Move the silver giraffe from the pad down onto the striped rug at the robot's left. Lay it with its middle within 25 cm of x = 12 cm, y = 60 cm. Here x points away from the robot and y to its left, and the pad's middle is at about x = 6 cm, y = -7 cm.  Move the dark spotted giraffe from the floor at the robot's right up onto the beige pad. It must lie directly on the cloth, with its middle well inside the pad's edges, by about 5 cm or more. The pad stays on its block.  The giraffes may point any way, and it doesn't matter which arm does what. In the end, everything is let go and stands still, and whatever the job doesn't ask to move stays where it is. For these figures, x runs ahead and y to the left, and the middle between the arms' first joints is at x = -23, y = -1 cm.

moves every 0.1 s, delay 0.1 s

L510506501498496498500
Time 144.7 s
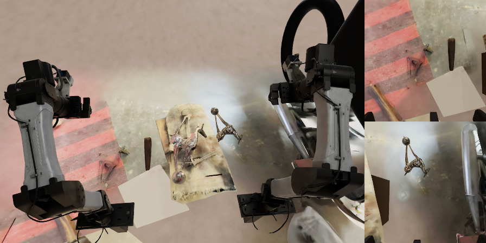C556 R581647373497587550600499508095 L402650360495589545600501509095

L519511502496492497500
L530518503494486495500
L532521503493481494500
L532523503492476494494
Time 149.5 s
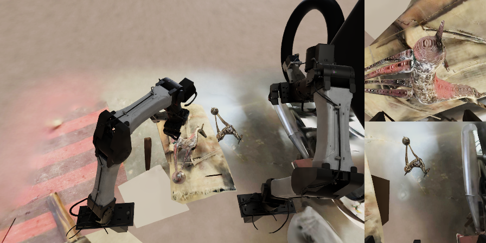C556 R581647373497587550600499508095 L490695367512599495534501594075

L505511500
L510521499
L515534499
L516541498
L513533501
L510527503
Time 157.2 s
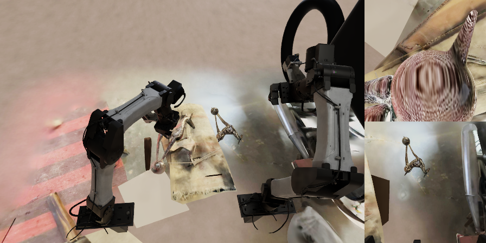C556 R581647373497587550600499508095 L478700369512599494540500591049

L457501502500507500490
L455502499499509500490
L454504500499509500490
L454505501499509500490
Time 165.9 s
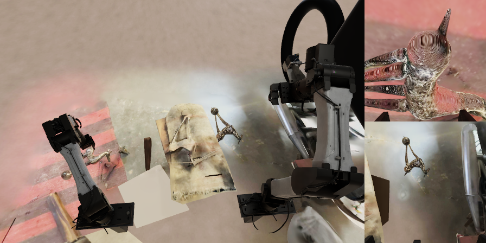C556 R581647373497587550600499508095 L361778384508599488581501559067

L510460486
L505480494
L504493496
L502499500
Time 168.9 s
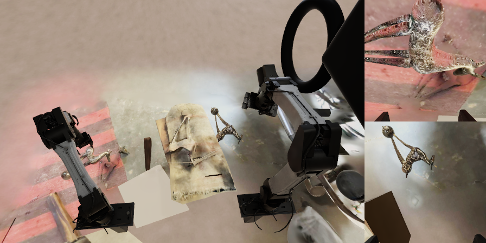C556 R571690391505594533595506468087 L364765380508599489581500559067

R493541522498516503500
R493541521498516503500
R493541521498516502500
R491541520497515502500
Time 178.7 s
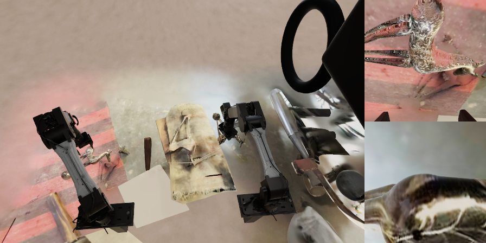C556 R561791416507600500553496415049 L364765380508599489581500559067

R500433540511499501490
R500430537511499501490
R501420525508498501490
R501426523508498501490
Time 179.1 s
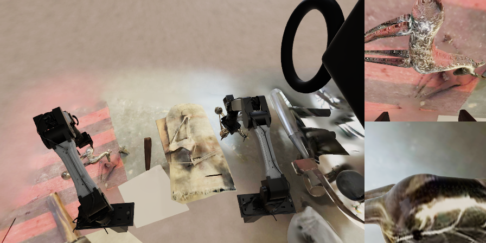C556 R563778419507600500553497415049 L364765380508599489581500559067

R500435528510499501490
R500428530511499501490
R499418519508498501490
R499425517507499501490
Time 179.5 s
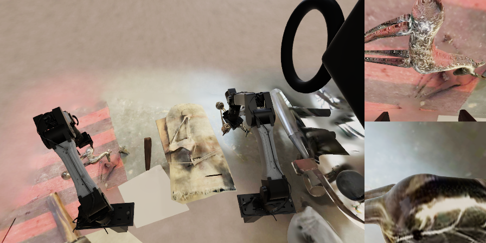C556 R563766419507600501554497416049 L364765380508599489581500559067

R498411517509498501490
R497429519510499501490
R495422510508499501490
R493413504508498501490
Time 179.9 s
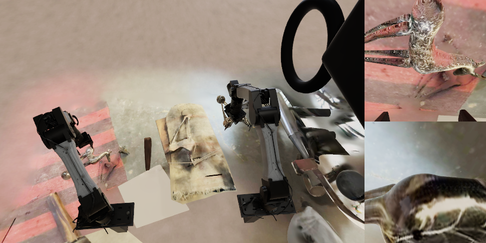C556 R563750420507600502555498416049 L364765380508599489581500559067

R494425504507498501490
R491415502508498501490
R487411499509498501490
R487425500508498501490
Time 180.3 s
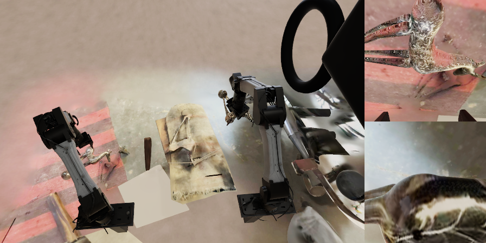C556 R563735417507600501555497416049 L364765380508599489581500559067

R484419496508498501490
R484416492508498501490
R488429495507499501490
R488429499509500501490
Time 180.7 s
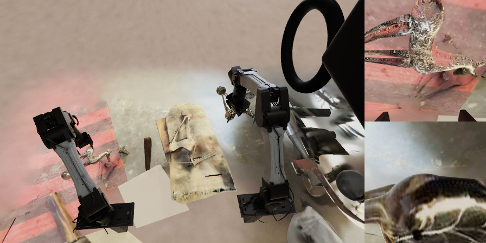C556 R560721412507600500558496419049 L364765380508599489581500559067

R489432502510501502490
R491443504510501502490
R493451506510501502490
R494458509511501502490
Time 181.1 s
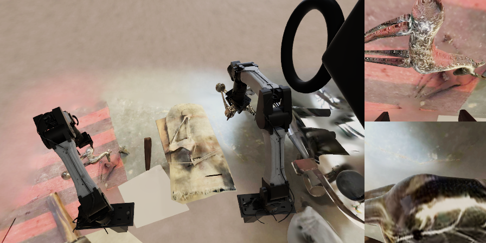C556 R558713409507600499559495419049 L364765380508599489581500559067

R495461511511501502490
R494461513512501502490
R494461513512501502490
R495464512511501502490
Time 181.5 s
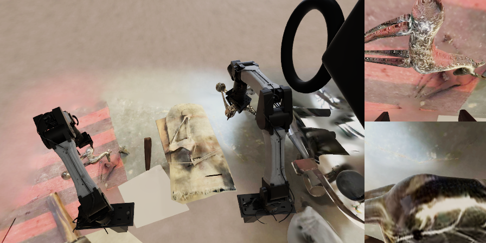C556 R558710409507600500558496419049 L364765380508599489581500559067

R496473509508501501490
R499487505504501501490
hold
R501507499
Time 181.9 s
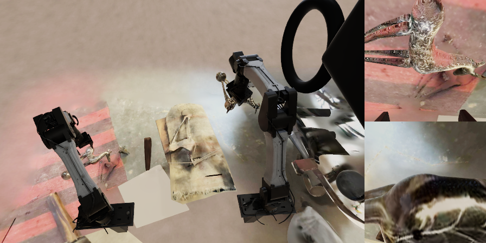C556 R556701412505599510557505418049 L364765380508599489581500559067

R501507499
R501507500
R501507500
R501507500
R501507500
R500507500
R500506500
R500505501
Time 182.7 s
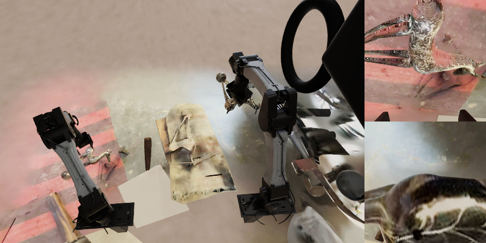C556 R556701411505599509557504418049 L364765380508599489581500559067

R500504500
R500503501
R500503501
R500502500
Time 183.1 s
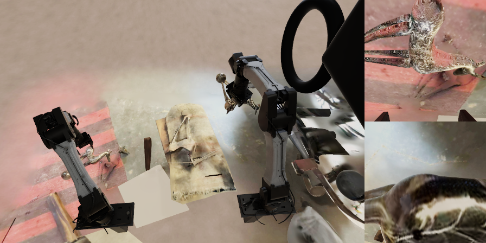C556 R556702411505600508557503418049 L364765380508599489581500559067

hold
hold
hold
R490498494
R480497488501499500490
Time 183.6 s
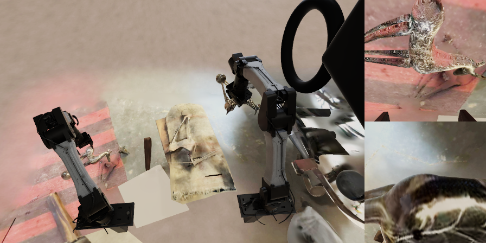C556 R556703411506600508557503418049 L364765380508599489581500559067

R470495481
R461488477503498500490
R459478478506499501490
R461472481508500502490
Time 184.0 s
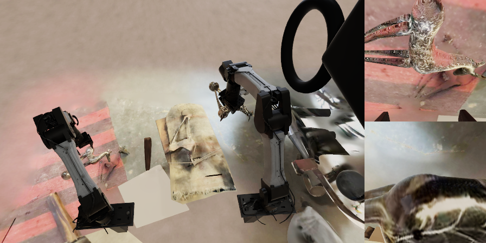C556 R547708404506600503560498420049 L364765380508599489581500559067

R464472481508502502490
R465476480506502501490
R465480478505502501490
R465481477505502500490
